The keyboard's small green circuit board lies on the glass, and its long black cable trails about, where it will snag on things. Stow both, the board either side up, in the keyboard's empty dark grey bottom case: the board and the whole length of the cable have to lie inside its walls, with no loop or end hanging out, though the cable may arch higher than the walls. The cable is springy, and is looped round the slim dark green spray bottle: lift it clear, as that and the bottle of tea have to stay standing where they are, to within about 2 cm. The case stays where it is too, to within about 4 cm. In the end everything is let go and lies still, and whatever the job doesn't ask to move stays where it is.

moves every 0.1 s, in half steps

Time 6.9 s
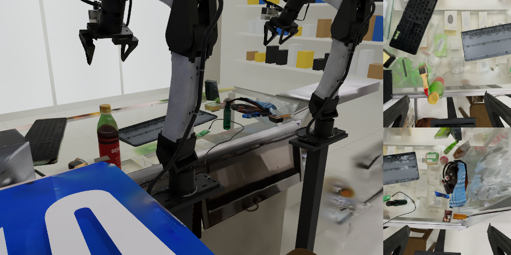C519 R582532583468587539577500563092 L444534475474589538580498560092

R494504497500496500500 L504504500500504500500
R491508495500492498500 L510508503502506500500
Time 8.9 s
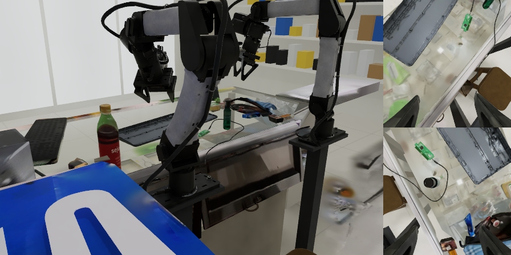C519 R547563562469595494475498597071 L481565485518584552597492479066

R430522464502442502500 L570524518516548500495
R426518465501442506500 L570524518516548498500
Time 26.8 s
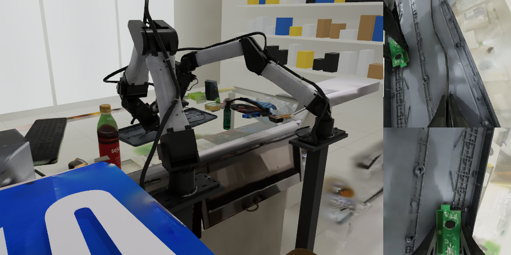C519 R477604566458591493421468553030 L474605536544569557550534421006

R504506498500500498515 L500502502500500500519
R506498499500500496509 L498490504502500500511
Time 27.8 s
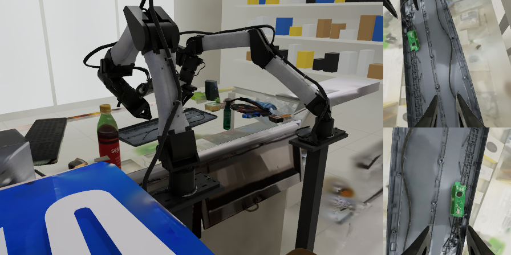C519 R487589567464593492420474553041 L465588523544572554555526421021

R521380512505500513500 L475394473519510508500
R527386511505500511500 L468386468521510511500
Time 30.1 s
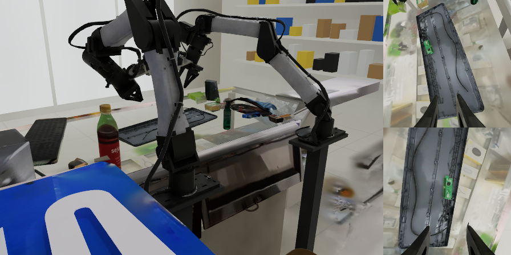C519 R491570568458591493421468552041 L459570518544568559550536421021

R500510500
R500510500
R500510500
R500510500
R500510500
R500510500
R500508500
R500508500
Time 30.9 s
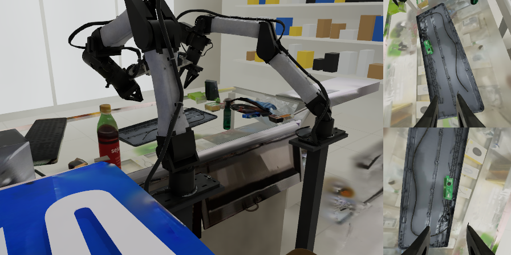C519 R491571568459591493421468552041 L459570518544568559550536421021

R500504498
hold
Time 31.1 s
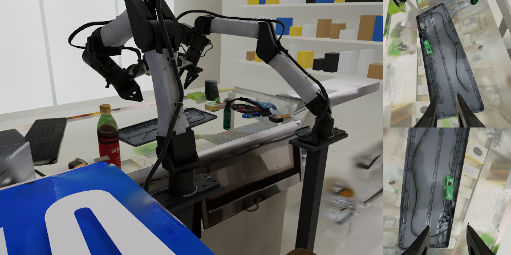C519 R491571568459591493421468552041 L459570518544568559550536421021

hold
hold
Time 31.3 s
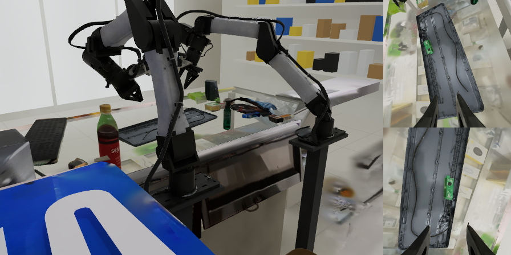C519 R491571568459591493421468552041 L459570518544568559550536421021

hold
hold
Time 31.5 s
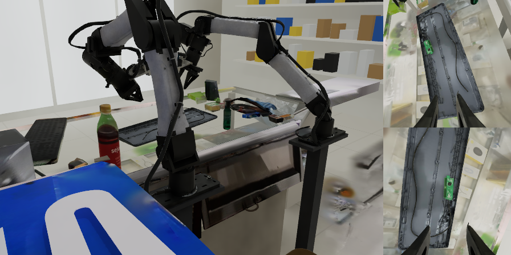C519 R491571568459591493421468552041 L459570518544568559550536421021

hold
hold
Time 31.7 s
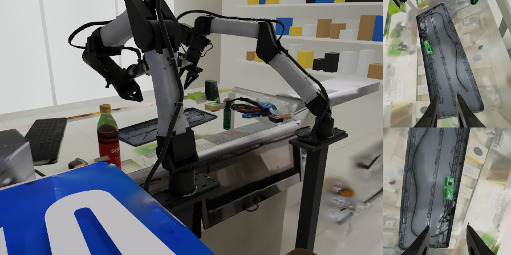C519 R491571568459591493421469552041 L459570518544568559550536421021

done
